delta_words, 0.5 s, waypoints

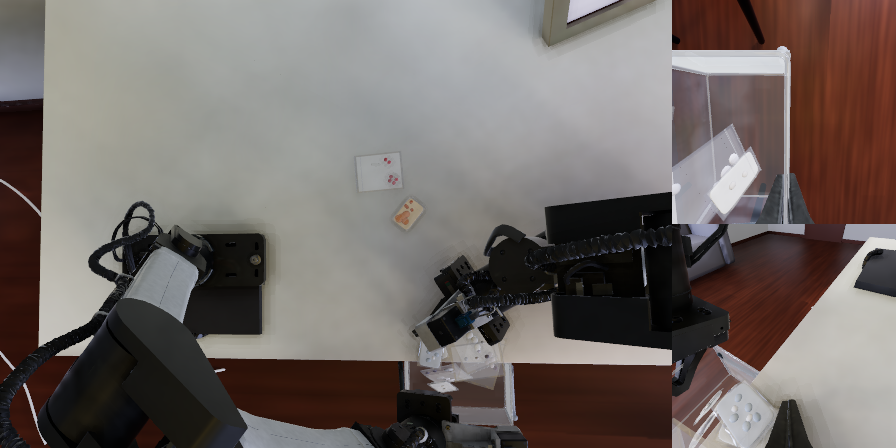R -1 697 -94, -78 37 -50, -54 0 84, 0. L 28 733 -214, 34 94 0, 1 0 -100, 3. Camera 709, -16 99 5, 99 16 0

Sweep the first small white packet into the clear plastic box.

R left 2 down 4 near 33 ccw 1 tipright 1 L left 2 down 11 away 3 tipleft 2 close 3
